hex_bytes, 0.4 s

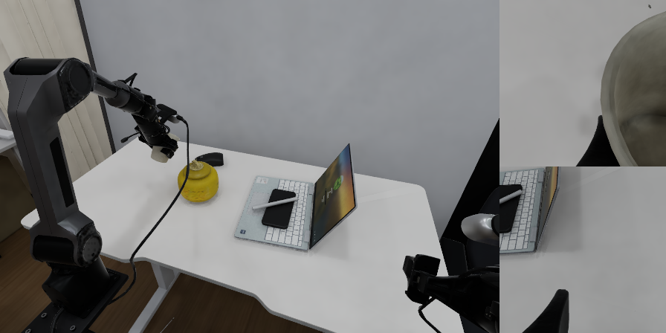R 269 326 209, 15 60 79, 96 10 -25, 100. L -281 461 747, -3 89 45, 87 24 -43, 60. Camera 620, 0 58 82, 100 0 0

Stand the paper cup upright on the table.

80080080080080080000091E573AD78AAA9C480694
